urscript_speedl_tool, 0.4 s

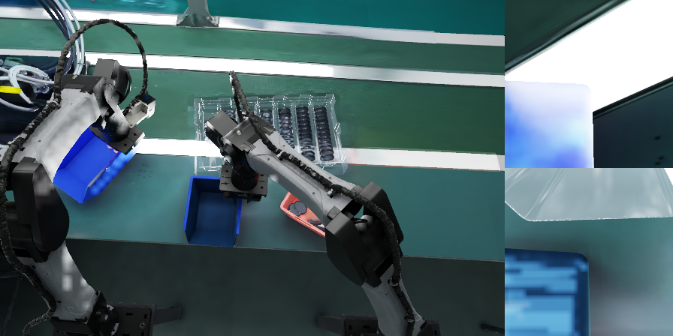R -29 750 227, -14 97 -19, 99 13 -7, 38. L -307 737 357, -10 99 5, 83 11 -55, 2. Camera 803, 0 93 38, 100 0 0

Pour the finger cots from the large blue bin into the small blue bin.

speedl(in_tool([-0.014, 0.014, -0.032, -0.07, -0.05, 0.00]), a=5) # right
rq_move(148) # right
speedl(in_tool([-0.016, 0.007, -0.023, -0.02, -0.03, 0.00]), a=5) # left
rq_move(255) # left
